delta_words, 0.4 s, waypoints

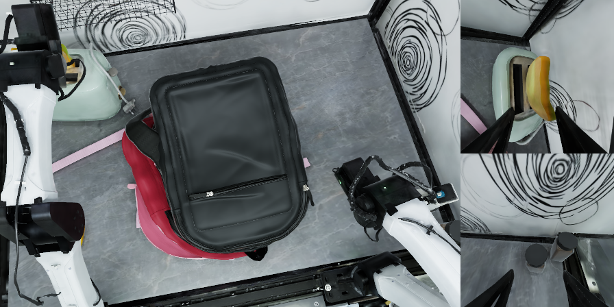R 410 741 139, 81 55 19, 23 0 -97, 79. L -409 644 437, -50 69 52, 1 -60 80, 57. Camera 894, 0 95 33, 100 0 0

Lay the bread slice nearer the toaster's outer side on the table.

R right 2 down 5 away 1 cw 1 tipright 1 close 1 L left 29 down 34 away 10 tipnear 3 tipleft 1 close 1
